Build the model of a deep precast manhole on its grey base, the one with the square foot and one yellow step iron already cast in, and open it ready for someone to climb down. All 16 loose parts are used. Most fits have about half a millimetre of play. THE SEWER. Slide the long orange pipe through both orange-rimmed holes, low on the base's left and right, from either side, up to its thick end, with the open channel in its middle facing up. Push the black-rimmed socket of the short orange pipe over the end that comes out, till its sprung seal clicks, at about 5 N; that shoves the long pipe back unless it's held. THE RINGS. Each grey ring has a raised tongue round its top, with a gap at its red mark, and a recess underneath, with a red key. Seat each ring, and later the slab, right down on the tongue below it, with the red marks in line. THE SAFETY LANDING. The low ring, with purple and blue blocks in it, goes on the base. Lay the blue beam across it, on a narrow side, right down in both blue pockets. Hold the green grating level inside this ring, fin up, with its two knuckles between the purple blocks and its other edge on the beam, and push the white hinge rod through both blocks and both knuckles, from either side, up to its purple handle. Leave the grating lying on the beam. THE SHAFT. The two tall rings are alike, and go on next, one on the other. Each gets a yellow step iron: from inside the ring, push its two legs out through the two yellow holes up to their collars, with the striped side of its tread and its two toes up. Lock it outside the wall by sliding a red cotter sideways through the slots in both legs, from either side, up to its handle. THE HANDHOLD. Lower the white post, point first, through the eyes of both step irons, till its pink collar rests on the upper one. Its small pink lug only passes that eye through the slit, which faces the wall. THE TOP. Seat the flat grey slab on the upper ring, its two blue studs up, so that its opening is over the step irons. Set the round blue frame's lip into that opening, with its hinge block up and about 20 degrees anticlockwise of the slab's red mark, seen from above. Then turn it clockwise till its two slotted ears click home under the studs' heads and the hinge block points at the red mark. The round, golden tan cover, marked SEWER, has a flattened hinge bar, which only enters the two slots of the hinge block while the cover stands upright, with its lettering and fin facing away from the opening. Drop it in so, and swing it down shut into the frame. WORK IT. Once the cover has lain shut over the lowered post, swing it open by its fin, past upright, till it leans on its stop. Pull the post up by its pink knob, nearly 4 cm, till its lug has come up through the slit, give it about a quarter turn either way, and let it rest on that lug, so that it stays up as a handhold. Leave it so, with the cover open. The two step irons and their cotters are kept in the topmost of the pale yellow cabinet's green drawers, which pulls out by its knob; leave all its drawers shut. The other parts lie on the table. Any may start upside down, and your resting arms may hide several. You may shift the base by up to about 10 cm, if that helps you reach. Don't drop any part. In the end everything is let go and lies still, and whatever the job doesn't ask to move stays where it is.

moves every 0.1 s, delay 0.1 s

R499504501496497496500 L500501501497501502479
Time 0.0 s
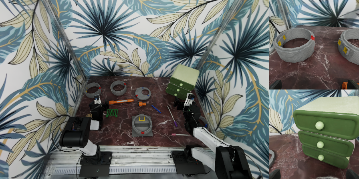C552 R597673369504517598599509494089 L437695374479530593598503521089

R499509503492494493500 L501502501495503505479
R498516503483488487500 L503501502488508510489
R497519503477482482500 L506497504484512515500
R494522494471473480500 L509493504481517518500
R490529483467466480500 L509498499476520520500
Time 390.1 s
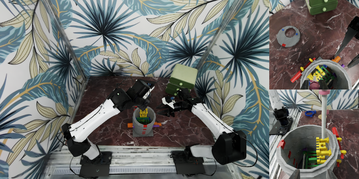C552 R544662336406534494496507600035 L524640341544576548573501432014

hold
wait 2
L502502500
L504503499500501499490
L504506499
L503509500
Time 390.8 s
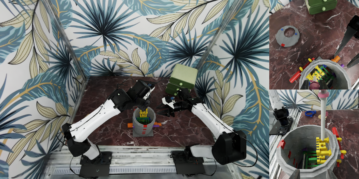C552 R544662336406534494496507600035 L525641341544576548572501431014

L501508499
L500503499
L500498499
L500495500
L500496500
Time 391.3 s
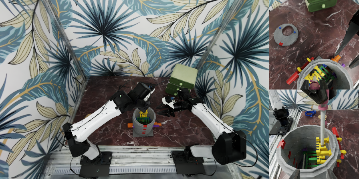C552 R544662336406534494496507600035 L525645341544577547572501431014

L500497499
L499497499
L499498499
hold
hold
hold
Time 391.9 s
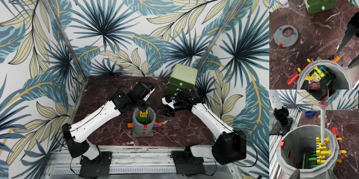C552 R544662336406534494496507600035 L525644341545576547572500431014

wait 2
L500503500
L500505500
L500507500
L500506500
L500505500
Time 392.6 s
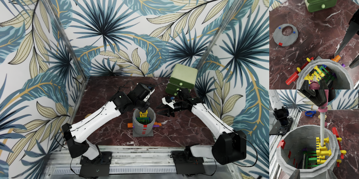C552 R544662336406534494496507600035 L525646341545576547572500431014

L500507500
L500507500
L500509500
L500508500
L500506500
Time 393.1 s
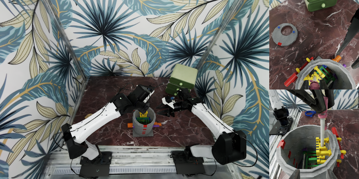C552 R544662336406534494496507600035 L525649341545576547572500431014

L499506501
L499507501
L498507502
L499507502
L499507502
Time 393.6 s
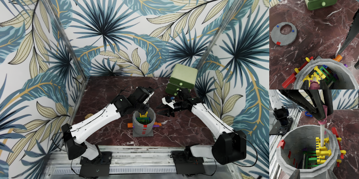C552 R544662336406534494496507600035 L525652341545576547572500431014

L499507501
L499507501
L499507501
L499506501
L499507501
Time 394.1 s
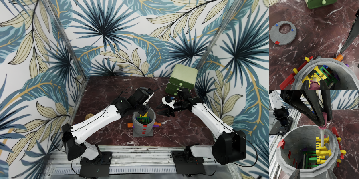C552 R544662336406534494496507600035 L525655341545576548572500431014

L499508501
L499507501
L499507501
L499508501
L499507501
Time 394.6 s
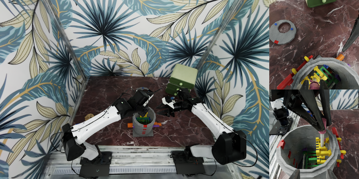C552 R544662336406534494496507600035 L525658341545576548572501431014

L499508501
L499508501
L499508501
L499508501
L499509501
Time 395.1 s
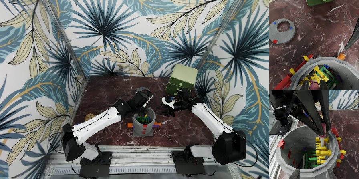C552 R544662336406534494496507600035 L525661341545575548572501431014

L499508501
L500511501
L500514501
L500500500500500500490
hold
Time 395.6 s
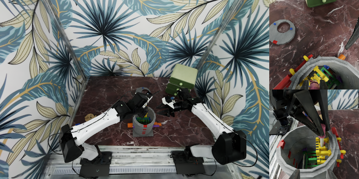C552 R544662336406534494496507600035 L525661341546574549572500431014

hold
L499501502
L499499502
L499497501
L500494501499500500490
L500491502499500499490
L501489502499500498490
L502488501498500497490
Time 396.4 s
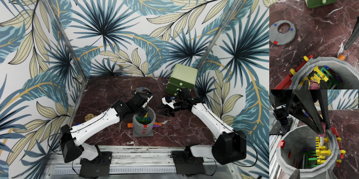C552 R544662336406534494496507600035 L525660341547574549572500431014

L502491501
L502494501
L502496501
L502496501
L502496501
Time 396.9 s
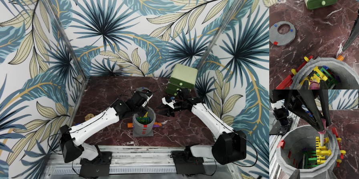C552 R544662336406534494496507600035 L525658341548573549572499431014

L502497501
L503499501
L503501501
L503501501
L503501501
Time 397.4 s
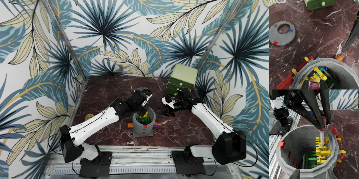C552 R544662336406534494496507600035 L525657341548573548572498431014

L502500501
L502500500
L502500500
L502500500
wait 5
L501502500
L501505501
L501508501
L501511501
L501510500
L501507500
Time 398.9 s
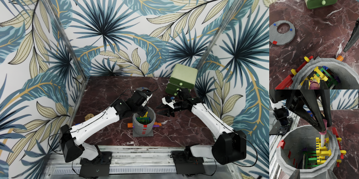C552 R544662336406534494496507600035 L525659341548574548573498431014

L501505500
L501504500
L501504500
L501504500
L501504500
L501504500
L501504500
L500503501501501500490
L499502501500503500490
L499501501500504500490
L499500500500506501490
L500500499500510501490
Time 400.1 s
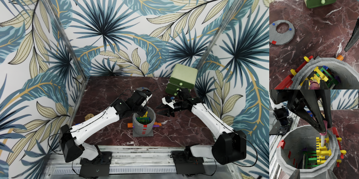C552 R544662336406534494496507600035 L525659342549574546572497430014

L500500499500514501490
L501500498501517501490
L501501498501518501490
L501501498501519502490
L501501498501519502490
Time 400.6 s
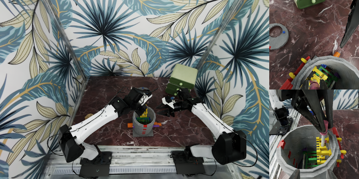C552 R544662336406534494496507600035 L525659342556574538560496420014

L501501497501520502490
L501502497502520501490
L501502497501515501490
L501502497501510501490
L500502498501506502490
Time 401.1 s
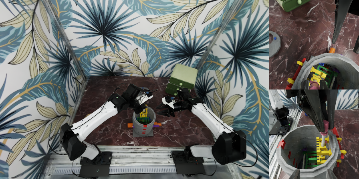C552 R544662336406534494496507600035 L525659342562574526544495410014

L500502498501504501490
L500502498501503501490
L500502498
L500502498
L500502499
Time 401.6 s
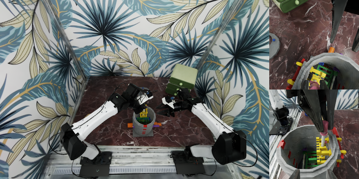C552 R544662336406534494496507600035 L525659342562574525541496409014

L499502499
hold
L499502499
hold
hold
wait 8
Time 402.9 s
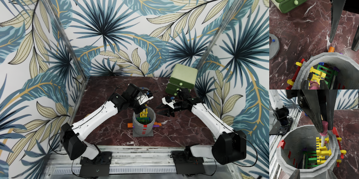C552 R544662336406534494496507600035 L525660341563574525540497408014

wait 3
L499501500
L499503500
L499505500
L499507500
L499507500
L498507500
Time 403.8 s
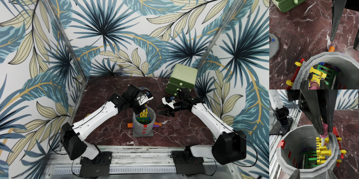C552 R544662336406534494496507600035 L525661342562574525540497408014

L500500500
hold
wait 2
L500500500500503500490
L500499500500506501490
L501499499499509501490
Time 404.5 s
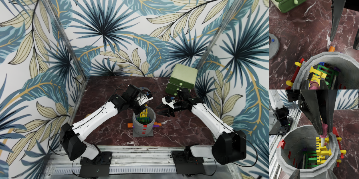C552 R544662336406534494496507600035 L525661341563574524539497408014

L501498498499510501490
L501498498500508500490
L501498498500505500490
L501498498500503500490
L501497498
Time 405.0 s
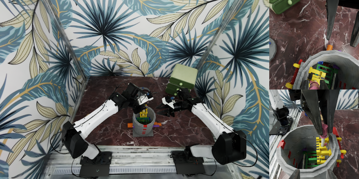C552 R544662336406534494496507600035 L525661341564574519532497405014

L501497499
L500498499
L500498499
L500498499
L500498499
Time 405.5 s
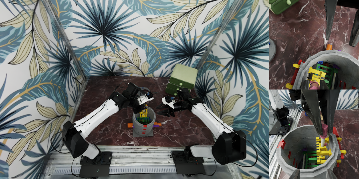C552 R544662336406534494496507600035 L525661341564575518530497405014

L500498499
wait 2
L500500499500502500490
L500501499500504500490
L500503499500504500490
L501506499
L501508499
